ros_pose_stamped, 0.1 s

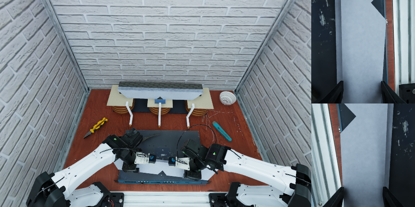R 111 -84 106, 4 31 -95, 99 -11 0, 59. L 135 138 106, -3 -32 -95, -100 10 -1, 59. Camera -118 64 890, 63 -1 -78, 0 -100 1
right_pose: {position: {x: 0.1109, y: -0.0843, z: 0.1065}, orientation: {x: -0.736, y: -0.659, z: -0.118, w: 0.103}}
right_gripper: {position: 0.0588}
left_pose: {position: {x: 0.1352, y: 0.1380, z: 0.1062}, orientation: {x: 0.662, y: -0.732, z: 0.110, w: 0.117}}
left_gripper: {position: 0.0586}

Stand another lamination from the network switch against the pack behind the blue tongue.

right_pose: {position: {x: 0.1348, y: -0.0815, z: 0.1201}, orientation: {x: -0.725, y: -0.669, z: -0.150, w: 0.068}}
right_gripper: {position: 0.0416}
left_pose: {position: {x: 0.1556, y: 0.1407, z: 0.1205}, orientation: {x: 0.659, y: -0.734, z: 0.143, w: 0.085}}
left_gripper: {position: 0.0425}
